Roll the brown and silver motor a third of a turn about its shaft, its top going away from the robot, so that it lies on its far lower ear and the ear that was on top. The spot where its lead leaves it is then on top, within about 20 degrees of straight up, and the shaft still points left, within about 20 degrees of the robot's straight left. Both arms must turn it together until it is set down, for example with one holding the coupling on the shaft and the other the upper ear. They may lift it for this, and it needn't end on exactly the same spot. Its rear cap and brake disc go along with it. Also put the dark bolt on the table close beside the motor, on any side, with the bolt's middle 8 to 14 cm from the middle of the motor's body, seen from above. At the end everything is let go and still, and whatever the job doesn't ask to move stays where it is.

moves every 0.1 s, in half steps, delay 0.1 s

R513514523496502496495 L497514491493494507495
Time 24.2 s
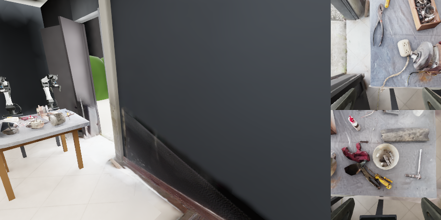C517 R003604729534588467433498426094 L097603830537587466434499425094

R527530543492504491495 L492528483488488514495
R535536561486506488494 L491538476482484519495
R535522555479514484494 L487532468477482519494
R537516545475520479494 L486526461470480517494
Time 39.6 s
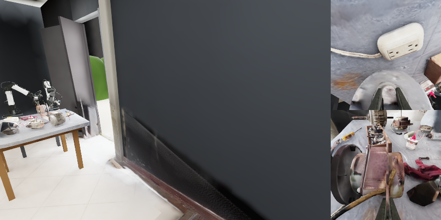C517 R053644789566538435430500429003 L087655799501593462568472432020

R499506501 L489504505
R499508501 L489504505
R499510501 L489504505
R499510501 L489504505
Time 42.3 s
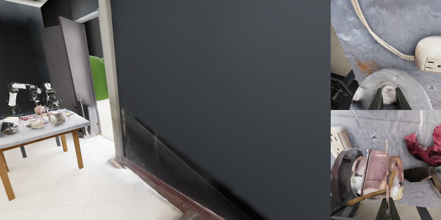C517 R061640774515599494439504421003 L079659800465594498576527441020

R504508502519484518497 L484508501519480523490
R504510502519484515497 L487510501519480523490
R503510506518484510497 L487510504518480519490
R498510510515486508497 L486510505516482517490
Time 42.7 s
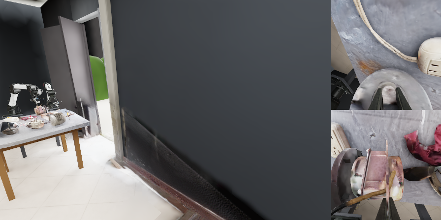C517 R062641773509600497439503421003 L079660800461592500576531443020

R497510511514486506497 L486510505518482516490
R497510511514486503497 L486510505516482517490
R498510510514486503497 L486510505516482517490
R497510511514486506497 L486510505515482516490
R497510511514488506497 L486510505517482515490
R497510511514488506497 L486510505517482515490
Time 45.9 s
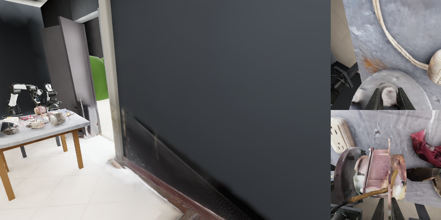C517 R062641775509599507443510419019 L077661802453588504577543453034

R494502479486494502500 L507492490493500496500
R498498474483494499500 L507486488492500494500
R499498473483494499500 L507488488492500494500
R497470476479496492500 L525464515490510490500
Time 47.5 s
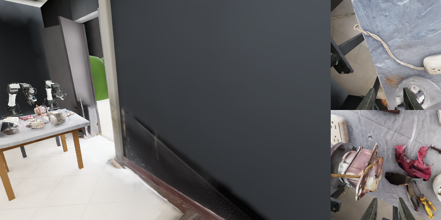C517 R058633757515599506469511406029 L087643827479597508559519421041

R507484425491444473500 L494492520501508501500
R511492427490440471500 L492492518501506501500
R514500430491438473500 L492492518
R515514428491438476500 L492490515
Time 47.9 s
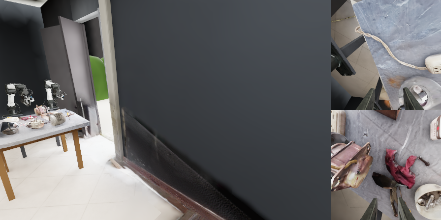C517 R056634746521597511492512401029 L087643828479597509556519419041

R516528430492438480500 L494488511
R518534428492438483500 L493492510
R519530427491438481500 L493496507
R521520426488438478500 L493498507
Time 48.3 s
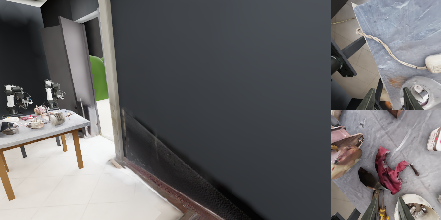C517 R055641736520596518519514403029 L087642829480598508555518418041

R518516426488438478500 L491498505
R513522433488438481500 L491498505
R506530439491440484500 L491498505
R499540452492440488500 L491498505
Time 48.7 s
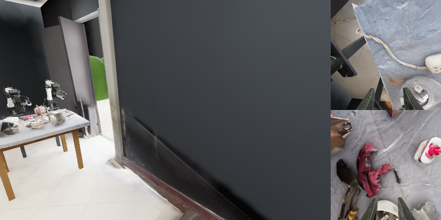C517 R057647725523595520546508411029 L087642829480598508555518418041

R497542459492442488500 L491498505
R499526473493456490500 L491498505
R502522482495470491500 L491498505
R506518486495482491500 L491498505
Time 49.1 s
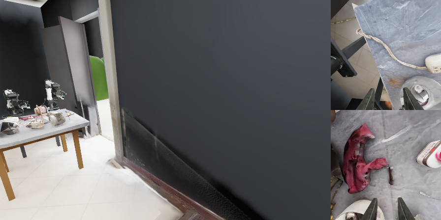C517 R056656720519595524566506425029 L087642829480598508555518418041

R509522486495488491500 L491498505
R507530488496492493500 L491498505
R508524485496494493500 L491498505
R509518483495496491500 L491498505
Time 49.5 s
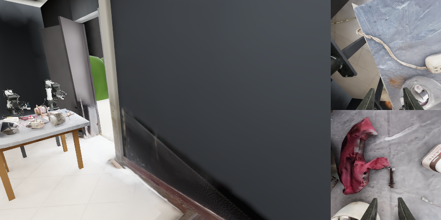C517 R055660720518595525570505429029 L087642829480598508555518418041

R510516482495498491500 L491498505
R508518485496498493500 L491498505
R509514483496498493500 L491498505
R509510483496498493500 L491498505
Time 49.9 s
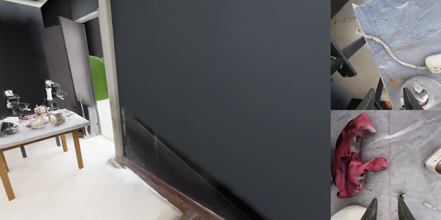C517 R055663720518595525571505430029 L087642829480598508555518418041

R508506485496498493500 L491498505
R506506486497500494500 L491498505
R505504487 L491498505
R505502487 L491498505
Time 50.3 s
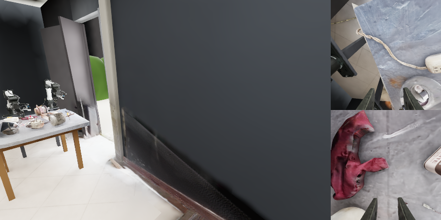C517 R056664719519595524572503430029 L087642829480598508555518418041

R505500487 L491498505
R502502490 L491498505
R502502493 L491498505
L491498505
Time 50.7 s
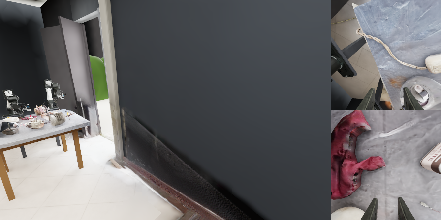C517 R056664718521595523571502430029 L087642829480598508555518418041

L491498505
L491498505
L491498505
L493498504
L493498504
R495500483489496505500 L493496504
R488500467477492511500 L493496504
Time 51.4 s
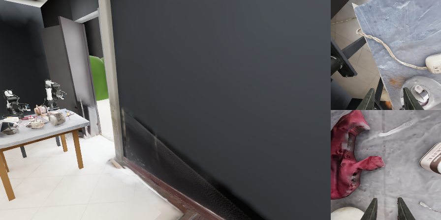C517 R056664717521595523572501430029 L087642829480598508555518418041

R488500467478494512500 L493498504
R486498456471492513500 L493496504
R487494451468492513500 L493496504
R486492450467492515500 L493498504
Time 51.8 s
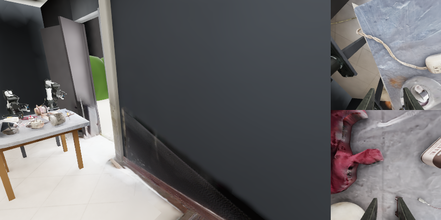C517 R055666715517597518574500433029 L087642829480598508555518418041

R493490457473494512500 L493498504
R494490459474494511500 L493496507
R493492463476494509500 L494496505
R490492466477494511500 L493496504
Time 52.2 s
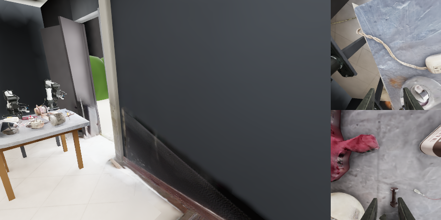C517 R054666710513599510576497435029 L087642829480598508555518418041

R491492464476494509500 L491496505
R493490463474496511500 L491498505
R494490464476496509500 L491498505
R495490472480498508500 L493496504
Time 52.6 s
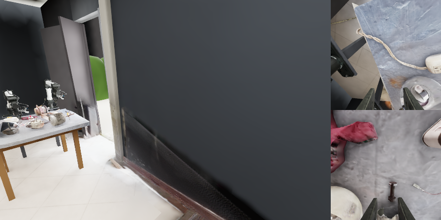C517 R052666708509599504578495437029 L087642829480598508555518418041

R498488474483498505500 L491496505
R501488480486498505500 L493498507
R501488483487498504500 L493496507
R501488483487500504500 L493498504
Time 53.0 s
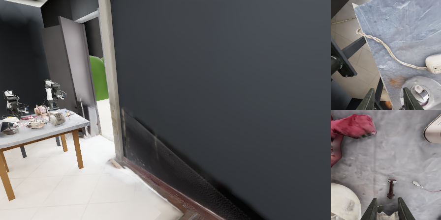C517 R052666707508600502578495438029 L087642829480598508555518418041

R501488483487500504500 L493498504
R502488484489500502500 L491498505
R502492487493500501500 L491498505
R500496494 L491498505
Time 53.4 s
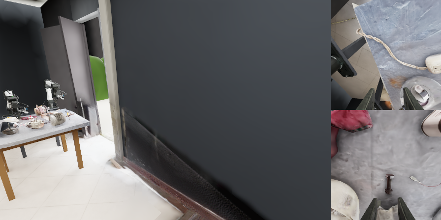C517 R052665704507600498578493438029 L087642829480598508555518418041

L493498504
L491498505
L493498507
L493498507
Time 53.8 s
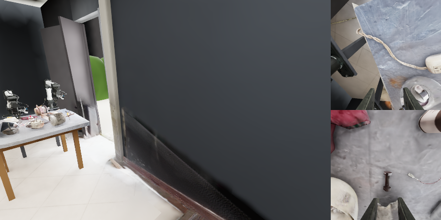C517 R052664704507600496578492438029 L087642829480598508555518418041

R500502503 L491498505
L491498505
L491498505
L493498504
R503520503 L491498505
R506540503 L493496504
R507556502 L493498507
R504568504 L493496507
R506560503 L491498505
R506544500 L493498504
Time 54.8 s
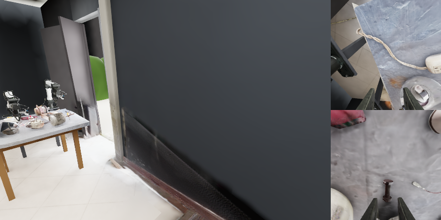C517 R052671704506600497578493438029 L087642829480598508555518418041

R506528500 L491498505
R503522503 L491496505
R500518506500500500494 L491498505
R498514507501500501494 L491498505
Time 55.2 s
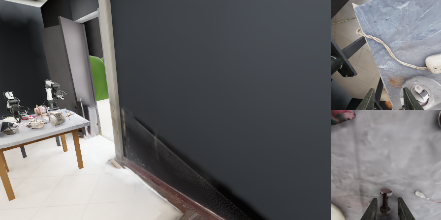C517 R053675703507600496578492438028 L087642829480598508555518418041

R498512507501500501488 L491498505
R498512507501500501488 L494498505
R498512507501500501489 L493498507
R497510506501500501492 L491498505
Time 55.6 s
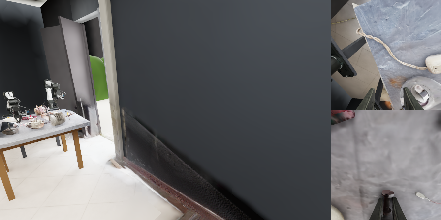C517 R053675703507600496578492438013 L087642829480598508555518418041

R497512506501500501493 L493498504
R497510506501500501495 L491498505
R496512507501500501495 L493498507
R494470508501500501504 L494498505
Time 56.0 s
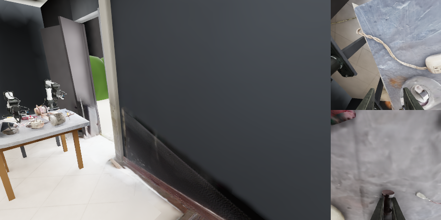C517 R053675703507600496578492438012 L087642829480598508555518418041

R491430511 L493498504
R488404522503508500500 L491498505
R483382532504518499500 L491498505
R476390547509532497500 L491498505
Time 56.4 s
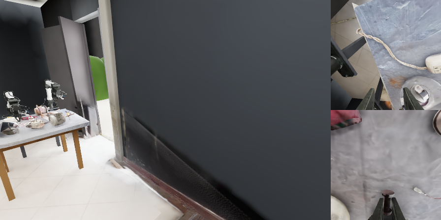C517 R052672704506600497578494438012 L087642829480598508555518418041

R471388557510544493500 L491498505
R472396564512552489500 L493498504
R469414575516556488500 L493498504
R469436581519558488500 L493498507
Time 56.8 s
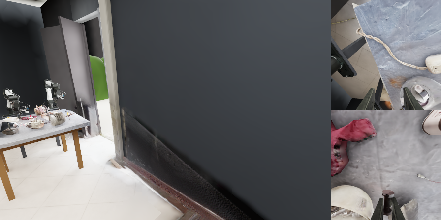C517 R049663710505600499566496425012 L087642829480598508555518418041

R475448581519558488500 L493498507
R485452575516558485500 L493498504
R494450569513560482500 L493498504
R496450566512560478500 L491498505
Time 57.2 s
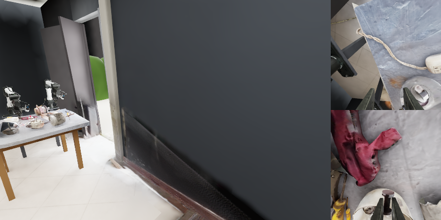C517 R042662723503600507544504410012 L087642829480598508555518418041

R498452565512562478500 L493498507
R498452565512562478500 L493498507
R501454562512562478500 L491498505
R501456565512560478500 L491498505
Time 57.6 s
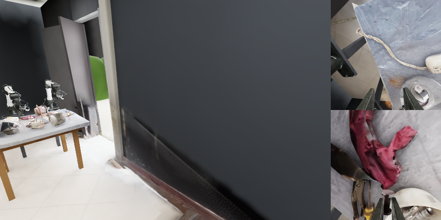C517 R038661733508599510518509402012 L087642829480598508555518418041

R499458564512560478500 L493498504
R502458564513560476500 L493498504
R501458562515562478500 L493498504
R502458561515562478500 L493498507
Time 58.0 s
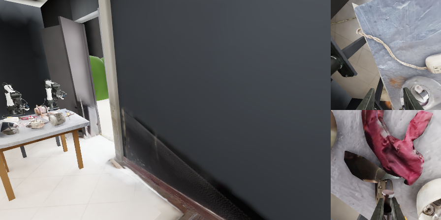C517 R034660744513598512492514401012 L087642829480598508555518418041

R502460564515562478500 L493498507
R502462564515560478500 L493498504
R501462562515560478500 L493498504
R502464561516562479500 L493498507
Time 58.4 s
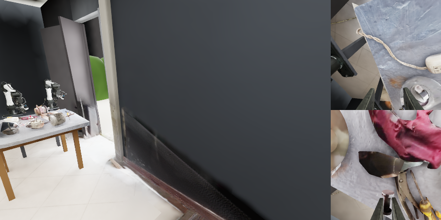C517 R030660755519597513467519408012 L087642829480598508555518418041

R502466561516562479500 L493498507
R505470561516562479500 L493498504
R505472561516562479500 L493498504
R508480558516562479500 L491498505
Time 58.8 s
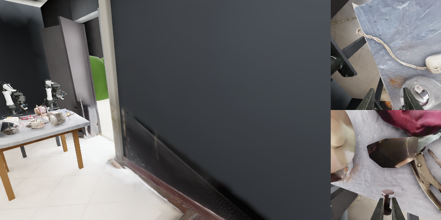C517 R027660765525596513444525421012 L087642829480598508555518418041

R511484553516562479500 L491498505
R515484530512548481500 L491498505
R526490514506536480500 L493498504
R534494501502524482500 L491498505
